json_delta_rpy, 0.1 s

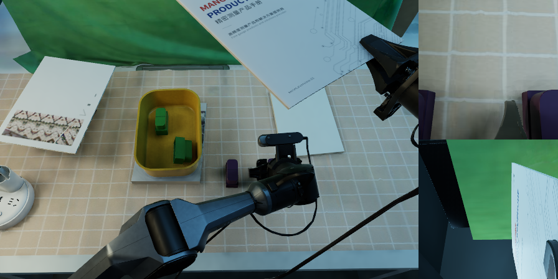R 328 -214 432, 85 53 2, -1 4 -100, 4. L 340 -149 35, 56 3 -83, 5 -100 0, 51. Camera -4 5 732, 52 1 -86, 1 -100 -1

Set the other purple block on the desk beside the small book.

{"right": {"grip": 0.00}, "left": {"position": {"x": 0.0, "y": 1.1, "z": 12.5}, "rotation": {"roll": 0.0, "pitch": 0.1, "yaw": -0.4}, "grip": 0.54}}
